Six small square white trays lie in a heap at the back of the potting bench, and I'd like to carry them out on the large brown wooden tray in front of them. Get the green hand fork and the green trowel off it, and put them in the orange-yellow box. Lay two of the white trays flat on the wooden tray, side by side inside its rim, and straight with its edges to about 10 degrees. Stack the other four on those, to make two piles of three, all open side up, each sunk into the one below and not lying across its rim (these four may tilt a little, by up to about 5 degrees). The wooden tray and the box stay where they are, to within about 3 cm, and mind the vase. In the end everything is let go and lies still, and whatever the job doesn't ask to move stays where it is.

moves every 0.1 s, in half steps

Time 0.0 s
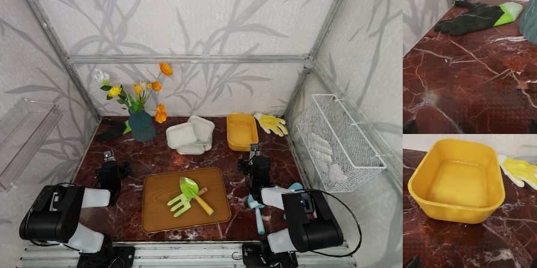C550 R567693377512540591599484494092 L399699371467546582594509533092

R481500485496494499500
R464500471491488499500
R442498453484480499489
R433494442481476499489
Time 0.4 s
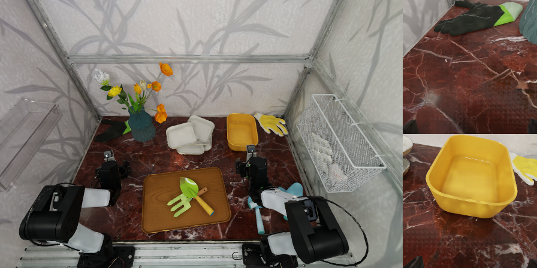C550 R561692373506544590599484501085 L399699371467546582594509533092

R432502437477476499494
R432512432473476496492
R432518432471476497492
R432514432471478497500
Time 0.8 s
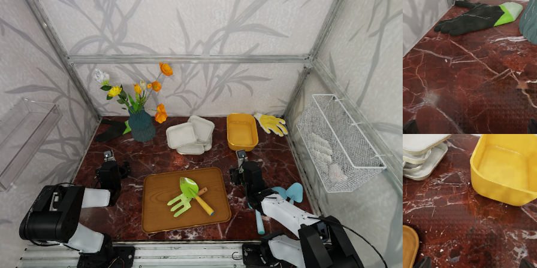C550 R549693363494553584597483518074 L399699371467546582594509533092

R433504435472478498492
R431494438474478499492
R434492441477480499500
R435494439477480499492
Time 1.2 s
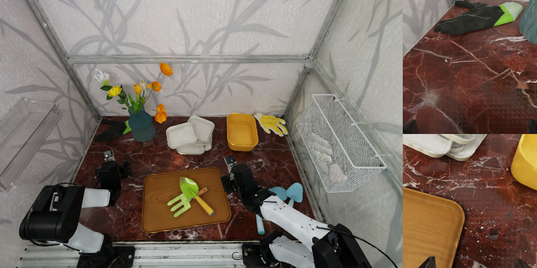C550 R537693354483564575593485534065 L399699371467546582594509533092

R436496437475480498493
R438492438477482499500
R437488440477482499492
R436490437477482499492
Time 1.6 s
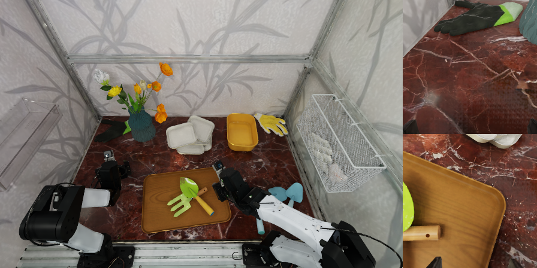C550 R525693345474572564587488548054 L399699371467546582594509533092

R438494438477480499495
R436502437475478498492
R435506439472478498493
R438504446475480498500
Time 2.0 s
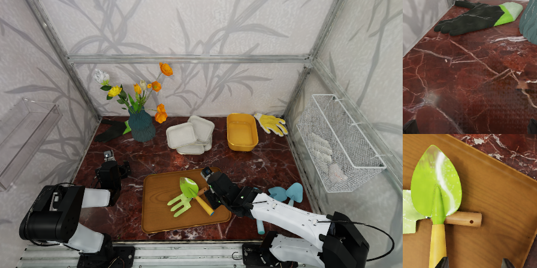C550 R515694336468580551580493560045 L399699371467546582594509533092

R448514460481486499500
R460522473487490501500
R471526483491494503500
R471520490495496504500
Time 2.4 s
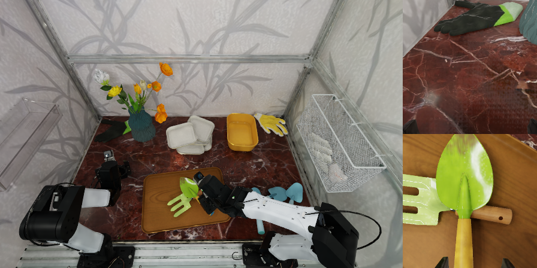C550 R509698332467584543576496565045 L399699371467546582594509533092

R476512493497498505500
R482514495
R488514499
R490518500
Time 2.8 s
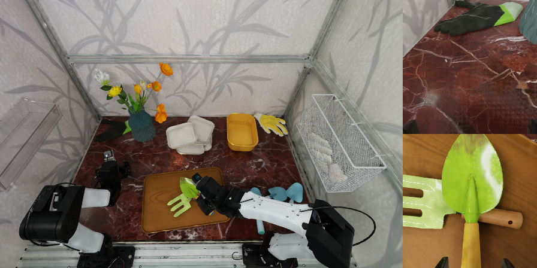C550 R507701331466584542575497566045 L399699371467546582594509533092

R490520500
R490520500
R490518500
R490510500
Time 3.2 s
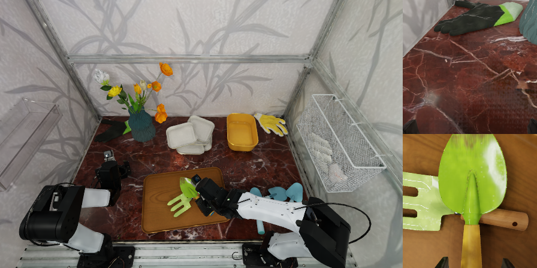C550 R507704331467584542575497566045 L399699371467546582594509533092

R491504499
R491500499
R492500497
R495502497
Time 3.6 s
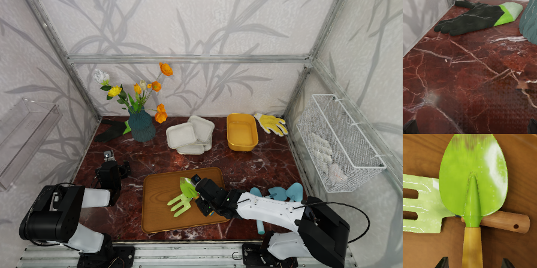C550 R506704332466584543576497565045 L399699371467546582594509533092

R495502497
R495502497
R495502497
R495502497
R495502497
R497502498
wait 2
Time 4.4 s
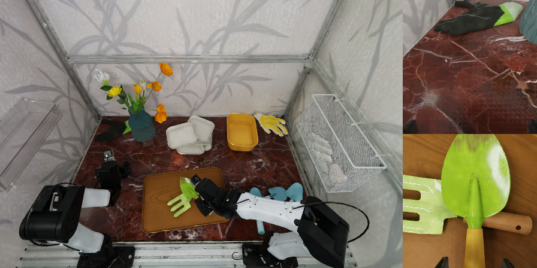C550 R506704332466584542576498566045 L399699371467546582594509533092

hold
R499514502
R495528504
R493540507
R490542510
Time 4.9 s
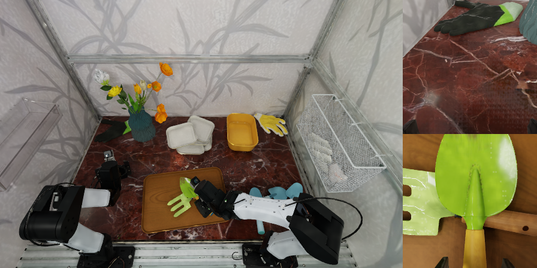C550 R506709331467585541575497566045 L399699371467546582594509533092

R488532514
R486526517
R488510514504500505500
R490502510
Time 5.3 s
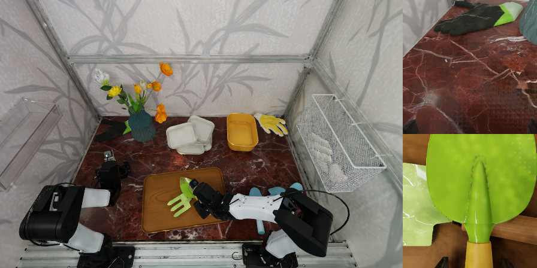C550 R504714332467585541575498566045 L399699371467546582594509533092

R494494508502500504460
R497496508503500502460
R499498504502500501476
R499498504502500501481
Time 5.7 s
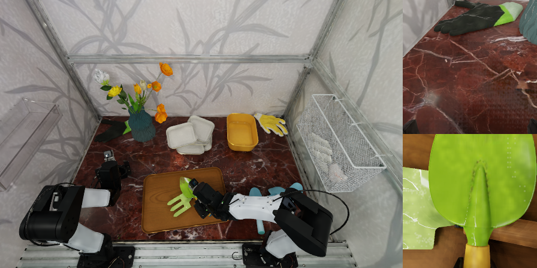C550 R504714332466584542575498566021 L399699371467546582594509533092

R499498504502500501481
R501498506502500501481
R501472506
R501448506
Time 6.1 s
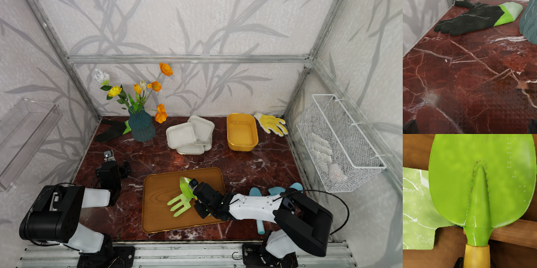C550 R504714332465584542575498566021 L399699371467546582594509533092

R517410521500502500490
R530376542503506502490
R548392562503510502490
R563430560503510499490
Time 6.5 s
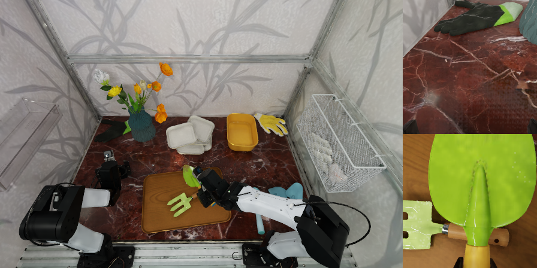C550 R508699340466583545580500561021 L399699371467546582594509533092

R572470554497508493490
R552484533497504493490
R543474539502502497490
R540464551506502502490
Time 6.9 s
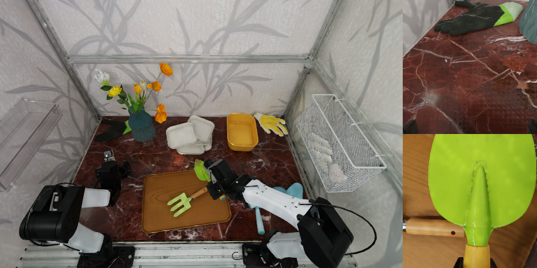C550 R518700344472586544583499555021 L399699371467546582594509533092

R550458565508506503490
R539462556508504503490
R536466554506502502490
R539470556504502501490
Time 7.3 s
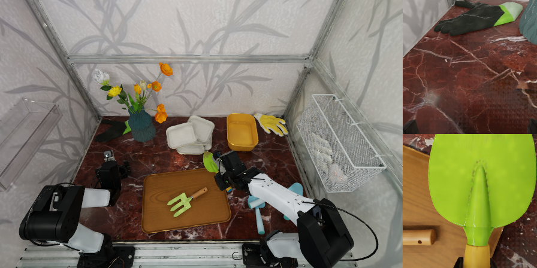C550 R527697352475585547587499549021 L399699371467546582594509533092

R550470565504504501490
R539470556
R535470555504502501490
R536470561504502501490
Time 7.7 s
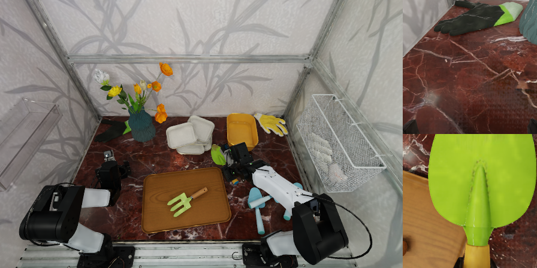C550 R536696362478585548590499544021 L399699371467546582594509533092

R545470572504504501490
R540472559506504502490
R536474561504504501490
R534474567504504501490
